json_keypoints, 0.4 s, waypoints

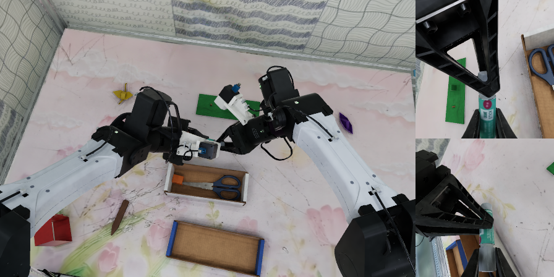R 389 10 115, -16 73 -66, 64 -43 -63, 18. L 391 55 101, 31 -68 -66, -89 4 -46, 18. Camera 150 12 767, 35 4 -94, 15 -99 1
{"right": {"points": [407.7, -78.3, 194.1, 376.7, 18.1, 126.9, 401.0, 1.7, 102.9]}, "left": {"points": [354.2, 136.9, 180.1, 374.5, 55.5, 92.3, 408.5, 54.1, 109.7]}}

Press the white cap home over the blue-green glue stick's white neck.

{"right": {"points": [408.5, -75.4, 192.1, 379.1, 20.0, 123.5, 399.7, 6.2, 103.0]}, "left": {"points": [353.5, 135.4, 180.9, 374.8, 51.3, 96.3, 403.8, 49.8, 111.5]}}
